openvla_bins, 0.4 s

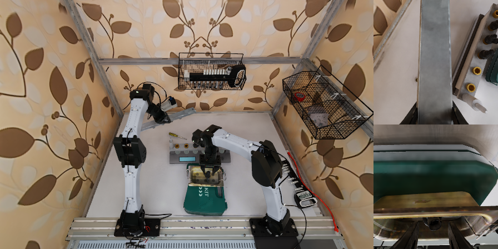R 111 243 829, 0 86 51, 100 4 -6, 40. L -105 -29 908, 53 38 75, 42 66 -63, 38. Camera 879, -1 -67 -75

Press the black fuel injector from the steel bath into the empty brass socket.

128 134 135 128 128 128 101 128 128 128 128 128 128 0
